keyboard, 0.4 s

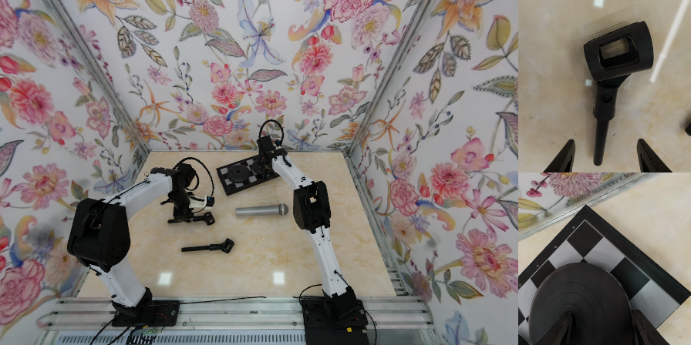R 53 726 649, 3 81 59, 92 21 -34, 51. L -288 735 384, 0 100 -2, 17 -1 -99, 58. Camera 796, 0 77 64, 100 0 0

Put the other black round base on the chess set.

R> a2 f16 w7 i2 e1 x15 L> d3 f29 w3 e3
